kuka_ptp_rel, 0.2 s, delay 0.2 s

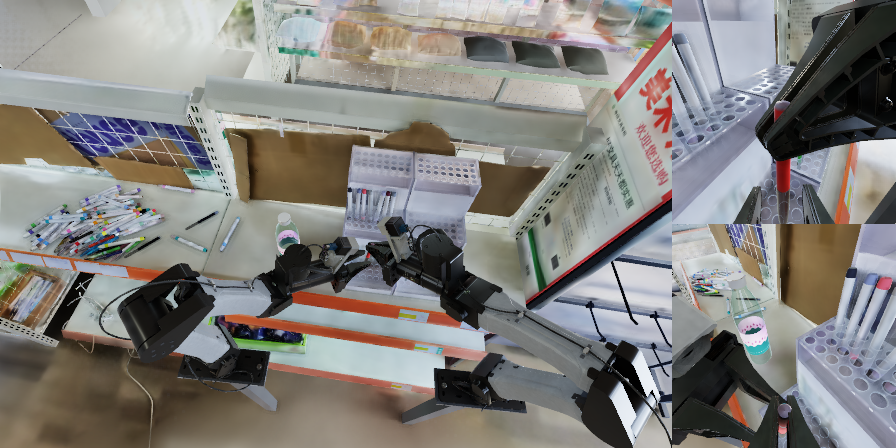R joints 47 64 39 5 -8 3, 241 -18 217, 53 78 -34, 80 -59 -9, 7. L joints -46 80 23 50 17 2, 234 -4 171, 45 -88 -13, -89 -45 0, 29. Camera -157 44 926, 54 3 -84, 9 -100 2

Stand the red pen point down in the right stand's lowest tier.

R: PTP_REL {A1 -0.07, A2 -0.14, A3 -0.17, A4 0.06, A5 0.33, A6 0.13}
R: GRIP(1.2)
L: PTP_REL {A1 1.32, A2 -5.04, A3 -2.36, A4 -2.68, A5 1.42, A6 0.39}
L: GRIP(30.1)
